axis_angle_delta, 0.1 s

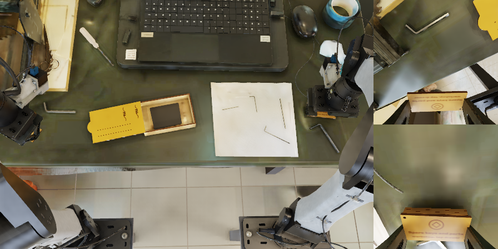R 296 -352 -2, -1 0 -100, -6 -100 0, 69. L 225 355 104, -1 0 -100, -50 -87 0, 67. Camera -7 23 823, 31 -3 -95, -2 -100 3

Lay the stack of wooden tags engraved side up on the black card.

right position: 0.5 0.2 3.8; rotation: -0.32 -0.94 -0.10 4.0; gripper: 2.8
left position: 0.0 0.0 0.0; gripper: 2.5
